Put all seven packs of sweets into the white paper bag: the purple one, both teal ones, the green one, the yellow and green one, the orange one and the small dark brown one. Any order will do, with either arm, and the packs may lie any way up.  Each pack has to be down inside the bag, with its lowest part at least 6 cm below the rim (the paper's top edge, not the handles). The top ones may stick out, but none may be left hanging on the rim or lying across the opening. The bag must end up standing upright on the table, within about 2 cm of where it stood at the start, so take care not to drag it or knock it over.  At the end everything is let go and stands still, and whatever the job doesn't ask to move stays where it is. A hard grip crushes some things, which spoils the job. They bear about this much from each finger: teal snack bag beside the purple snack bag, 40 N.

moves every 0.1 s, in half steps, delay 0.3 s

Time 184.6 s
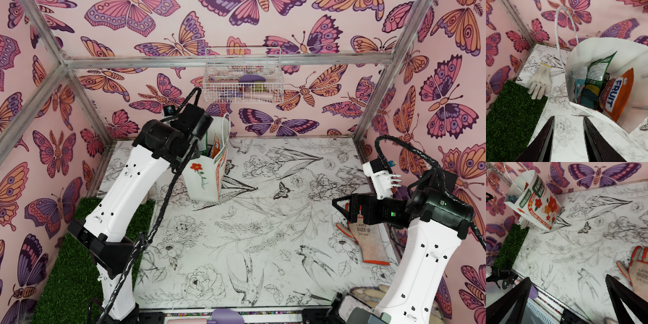C551 R565648336447562558585542533094 L451644377470572563594509534037

L495488490
L498496496
hold
hold
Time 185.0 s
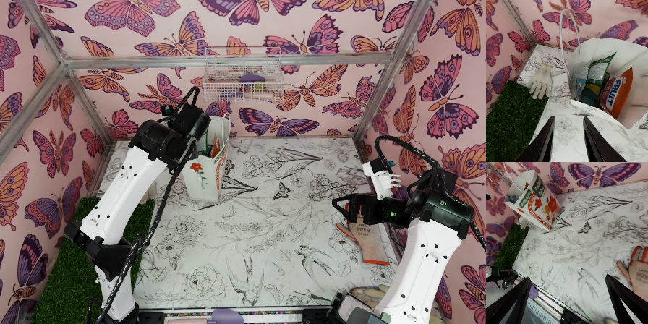C551 R565648336447562558585542533094 L450642375471571564594508534037

hold
L503502503
L502502504
hold
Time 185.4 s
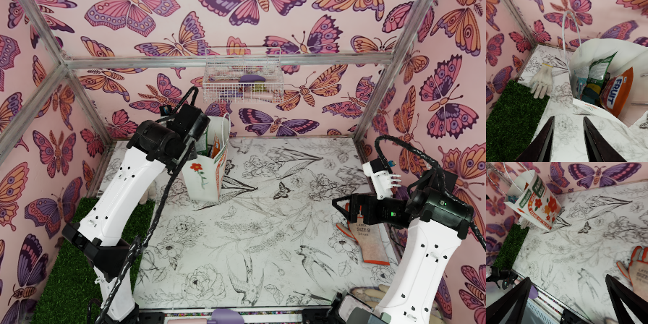C551 R565648336447562558585542533094 L450642374471571564594508534037

hold
hold
hold
hold
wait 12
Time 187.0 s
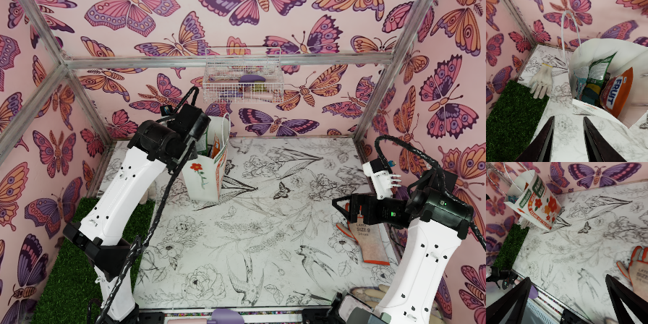C551 R565648336447562558585542533094 L450642375471571564594508534037

hold
hold
hold
hold
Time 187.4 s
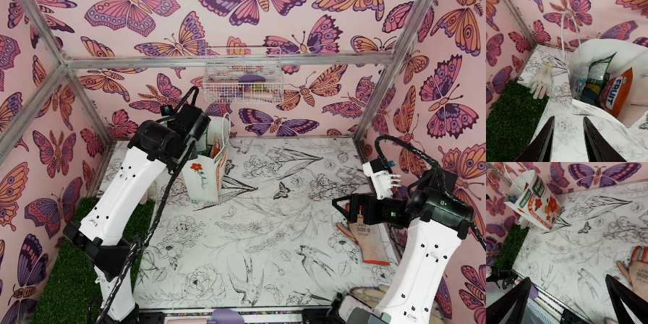C551 R565648336447562558585542533094 L450642375471571564594508534037

hold
hold
hold
hold
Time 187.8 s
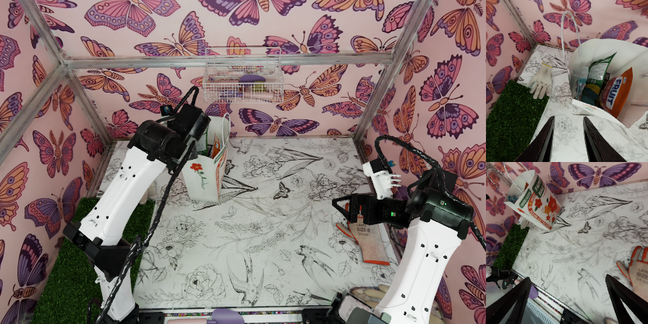C551 R565648336447562558585542533094 L450642375471571564594508534037

done
